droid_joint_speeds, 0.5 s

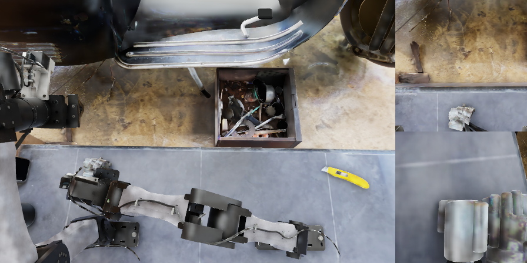R joints 79 139 108 -24 18 -10, 161 301 24, 39 46 -80, 92 -21 33, 15. L joints 12 77 98 -83 6 11, 279 313 307, 46 0 -89, -1 -100 -1, 92. Camera 44 -5 885, 30 1 -95, 2 -100 0

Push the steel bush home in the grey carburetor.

[0.00, 0.01, 0.01, 0.00, 0.00, 0.00, 0.70, 0.00, 0.00, 0.00, 0.00, 0.00, 0.00, 0.00]
